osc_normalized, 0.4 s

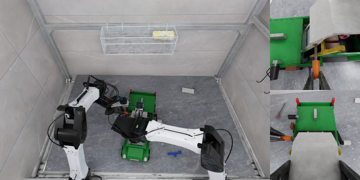R 276 50 173, 73 -9 -68, -13 -99 -1, 84. L 356 139 129, -8 -71 -70, -99 16 -5, 12. Camera -111 65 899, 63 0 -78, 0 -100 0

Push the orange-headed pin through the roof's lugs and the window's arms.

[0.000, 0.000, 0.000, 0.000, 0.000, 0.000, 0.09, 0.007, 0.065, 0.000, -0.008, 0.007, 0.001, 1.00]
